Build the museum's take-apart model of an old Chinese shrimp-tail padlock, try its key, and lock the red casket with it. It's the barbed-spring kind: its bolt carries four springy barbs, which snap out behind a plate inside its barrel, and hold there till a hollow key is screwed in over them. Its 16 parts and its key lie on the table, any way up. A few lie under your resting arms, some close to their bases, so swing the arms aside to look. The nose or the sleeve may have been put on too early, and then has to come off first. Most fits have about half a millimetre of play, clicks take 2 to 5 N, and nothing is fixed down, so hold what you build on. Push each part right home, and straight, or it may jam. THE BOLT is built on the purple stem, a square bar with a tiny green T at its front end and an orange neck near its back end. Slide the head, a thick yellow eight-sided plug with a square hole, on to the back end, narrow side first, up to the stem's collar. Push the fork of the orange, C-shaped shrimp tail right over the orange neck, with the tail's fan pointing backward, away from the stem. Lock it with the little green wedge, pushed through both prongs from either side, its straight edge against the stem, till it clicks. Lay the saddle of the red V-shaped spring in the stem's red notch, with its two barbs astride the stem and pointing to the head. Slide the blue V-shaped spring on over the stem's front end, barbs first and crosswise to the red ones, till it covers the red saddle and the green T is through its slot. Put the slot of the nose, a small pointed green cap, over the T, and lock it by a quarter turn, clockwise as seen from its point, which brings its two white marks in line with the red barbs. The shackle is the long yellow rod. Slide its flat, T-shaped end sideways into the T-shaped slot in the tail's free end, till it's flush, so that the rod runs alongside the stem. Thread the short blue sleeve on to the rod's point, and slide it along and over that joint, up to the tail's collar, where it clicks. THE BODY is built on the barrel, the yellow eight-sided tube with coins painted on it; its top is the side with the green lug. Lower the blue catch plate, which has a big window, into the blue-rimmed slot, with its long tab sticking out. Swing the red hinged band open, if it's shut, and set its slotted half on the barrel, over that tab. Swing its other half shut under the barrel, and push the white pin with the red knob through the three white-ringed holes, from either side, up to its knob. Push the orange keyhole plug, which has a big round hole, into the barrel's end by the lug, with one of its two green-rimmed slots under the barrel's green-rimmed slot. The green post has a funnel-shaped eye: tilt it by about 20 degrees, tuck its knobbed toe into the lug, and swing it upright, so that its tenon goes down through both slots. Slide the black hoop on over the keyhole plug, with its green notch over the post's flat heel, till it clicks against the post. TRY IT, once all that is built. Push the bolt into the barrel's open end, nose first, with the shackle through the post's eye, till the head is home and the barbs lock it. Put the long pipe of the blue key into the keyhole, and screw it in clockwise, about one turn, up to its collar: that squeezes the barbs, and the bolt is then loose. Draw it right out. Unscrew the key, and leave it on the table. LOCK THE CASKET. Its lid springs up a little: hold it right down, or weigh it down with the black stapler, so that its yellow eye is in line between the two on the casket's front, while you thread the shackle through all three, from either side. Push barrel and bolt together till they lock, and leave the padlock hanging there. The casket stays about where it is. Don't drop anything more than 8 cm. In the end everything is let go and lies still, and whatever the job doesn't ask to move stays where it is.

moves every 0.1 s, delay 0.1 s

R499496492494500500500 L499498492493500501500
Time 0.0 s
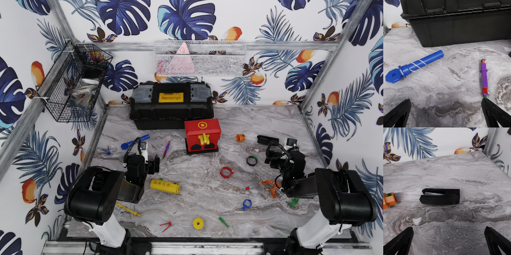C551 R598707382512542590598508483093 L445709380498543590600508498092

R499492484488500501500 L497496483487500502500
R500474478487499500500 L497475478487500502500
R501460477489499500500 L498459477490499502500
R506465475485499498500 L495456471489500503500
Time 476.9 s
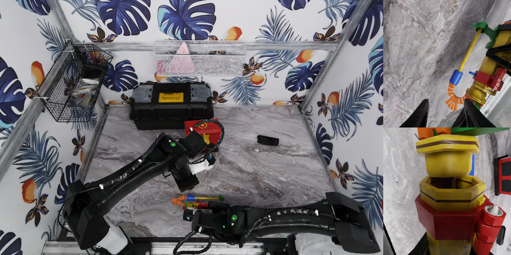C551 R515701317482580557514444582041 L495683333516599506542499409047

R517507505505502492490 L490530486493504510500
R517507504505502492490 L493520491495503507500
R515507503504502493490 L497509496497502504500
R512504502503501495490 L497507497497502503500
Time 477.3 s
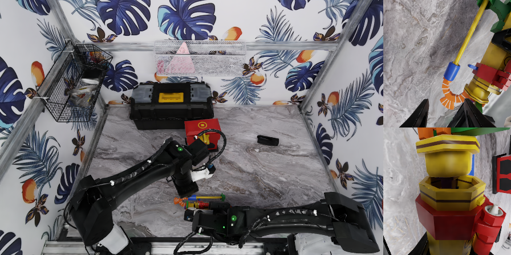C551 R517702317486579560511442580041 L493690330509600501541497409047

R506501501502501498490 L497507497497502503500
R503499501 L497507496497502503500
L497506496497502503500
L497505496498501503500
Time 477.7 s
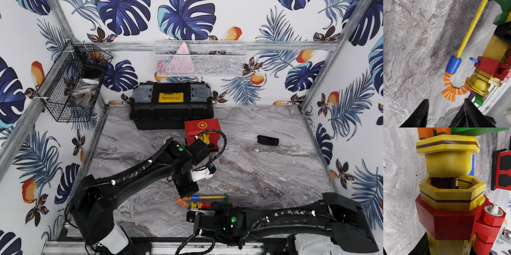C551 R520703318489578561509439579041 L493690330509600501540497408047

L497503497498501502500
L497502497
L498501497
L498500498
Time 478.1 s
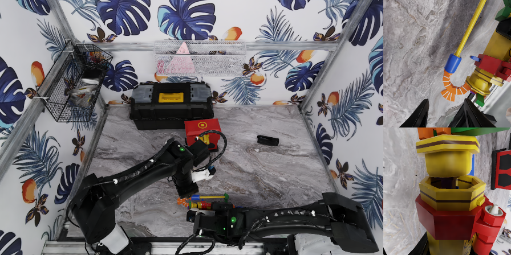C551 R520703318489578562509439579041 L493691329507600499539496408047

hold
hold
hold
hold
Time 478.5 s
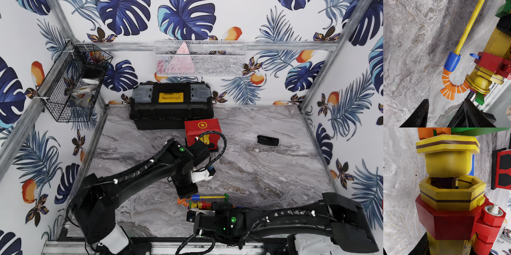C551 R520703318489578562510439579041 L492691329506600498539496408047

L501507501494500497483
L501514501487499494483
L502521501481499491491
L502523502479499489500
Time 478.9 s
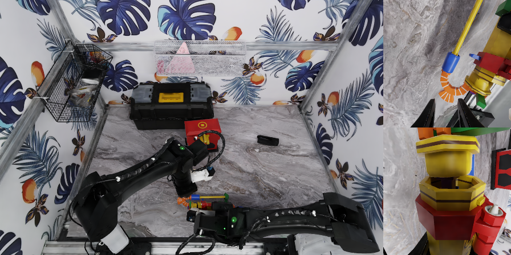C551 R520702318489578562510439579041 L492694329507599492539489409031

L506521501479500486500
L509517500481501485500
L510511499485501487500
L511508497491501490500
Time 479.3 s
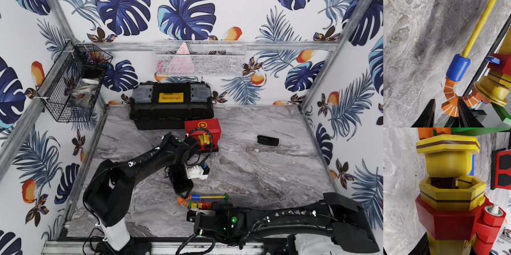C551 R520702318489578562510439579041 L490702330515595471540468414030

L510506496496501492500
L509506496498500494500
L508507497499500495500
L508506498499500496500
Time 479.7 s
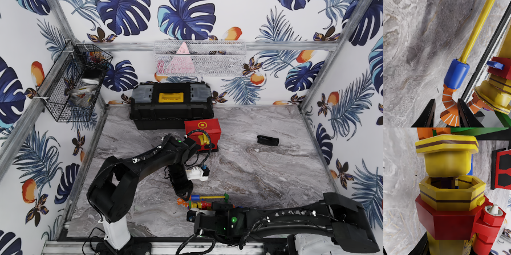C551 R520703318489578562510439579041 L491705329519592466537461416030

L507507498499499497500
L507506498
L506505498
L505503499
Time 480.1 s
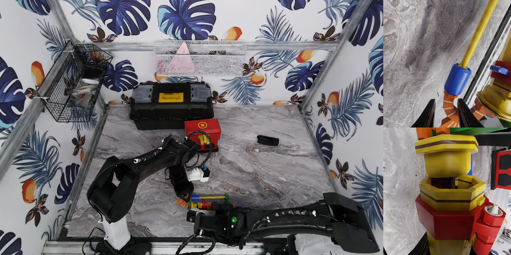C551 R520703318489578562510439579041 L492706328520592466536461415030

L504502499
L504501499
L504501499
L504501499
L503500499
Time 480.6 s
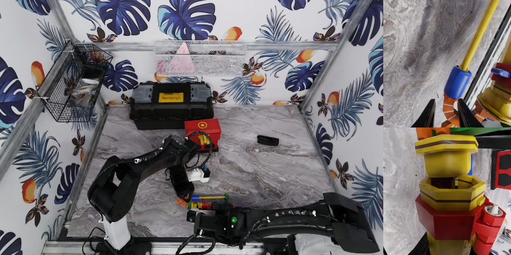C551 R520703318489578562510439579041 L493707328521592466536461416030

L502500499
hold
hold
hold
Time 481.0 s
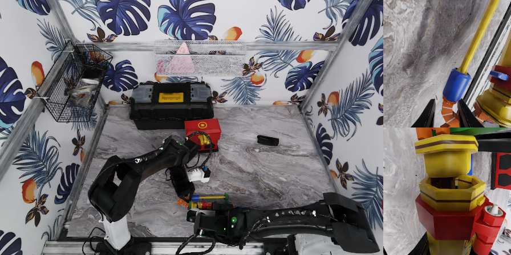C551 R520703318489578562510439579041 L493707328522591465537460416030

hold
L500499500501501500470
L500499500501501500470
L499500502501501500484
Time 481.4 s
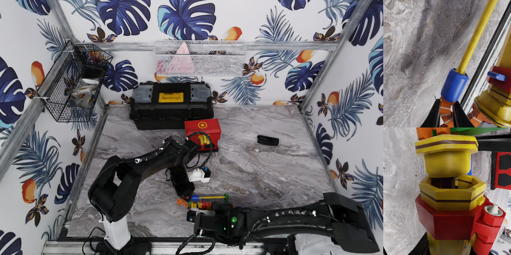C551 R520703318489578562510439579041 L494707328522591465537459417017

L499500502501500500484
L499500502501500500484
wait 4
L498498501504501501490
L498496501506501502490
L496492503511501503490
L494489504515501505490
L493486504517500506490
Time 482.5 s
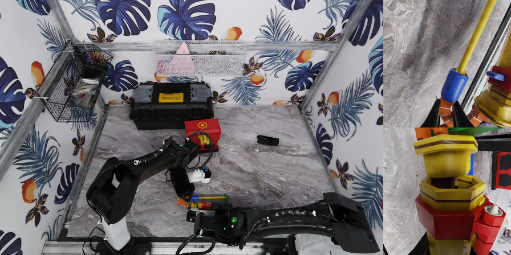C551 R520703318488578561510440579041 L494706328521593469536464414017

L493485504518500506490
L493486504517499506490
R502501501 L493486504517499506490
R503501500 L493487503515499505490
